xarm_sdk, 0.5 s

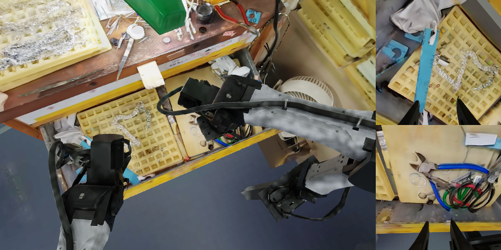R 275 -173 113, 8 -8 -99, -13 -99 6, 26. L 354 116 120, 53 0 -85, 45 -85 29, 45. Camera 158 6 756, 25 -17 -95, -54 -84 1
right.set_servo_cartesian([274.5, -172.7, 112.6, 176.3, -5.2, -7.1])
right.set_gripper_position(243)
left.set_servo_cartesian([354.3, 115.9, 120.4, 161.4, -26.7, 36.6])
left.set_gripper_position(415)

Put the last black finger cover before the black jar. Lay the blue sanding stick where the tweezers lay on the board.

right.set_servo_cartesian([255.7, -152.6, 64.3, 176.8, -0.3, -10.3])
right.set_gripper_position(244)
left.set_servo_cartesian([352.8, 128.5, 62.9, 174.0, -30.2, 23.8])
left.set_gripper_position(420)
